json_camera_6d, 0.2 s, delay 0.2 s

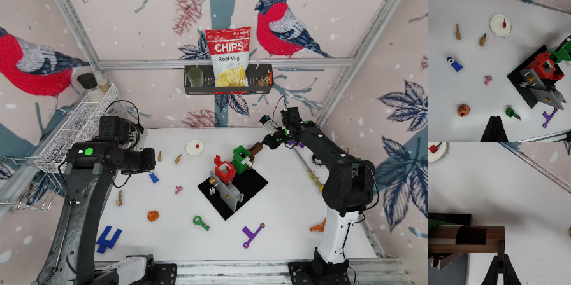R 247 -6 864, -39 19 90, 76 -50 43, 8. L -208 68 599, 22 17 96, 97 -18 -19, 0. Camera 798, -1 -65 -76
{"right": {"position": [0.247, -0.006, 0.864], "rotation": [-0.528, -0.848, -0.047, 0.757, -0.495, 0.427], "gripper": 0.008}, "left": {"position": [-0.208, 0.068, 0.599], "rotation": [-0.136, -0.970, 0.200, 0.966, -0.175, -0.192], "gripper": 0.000}}

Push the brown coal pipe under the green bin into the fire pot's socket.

{"right": {"position": [0.255, -0.009, 0.866], "rotation": [-0.517, -0.854, -0.056, 0.768, -0.492, 0.410], "gripper": 0.000}, "left": {"position": [-0.208, 0.068, 0.599], "rotation": [-0.136, -0.970, 0.200, 0.966, -0.175, -0.192], "gripper": 0.000}}
